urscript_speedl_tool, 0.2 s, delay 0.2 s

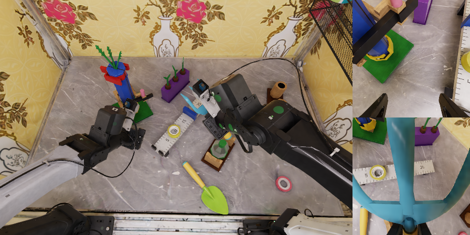R 96 506 288, -22 81 55, 75 -22 62, 17. L -163 619 302, 22 76 61, 92 3 -38, 70. Camera 726, -2 87 49, 100 2 0

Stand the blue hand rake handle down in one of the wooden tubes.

speedl(in_tool([0.000, 0.116, -0.008, -0.17, 0.21, 0.17]), a=5) # right
rq_move(255) # right
speedl(in_tool([0.040, 0.084, 0.010, -0.14, -0.17, 0.16]), a=5) # left
rq_move(58) # left
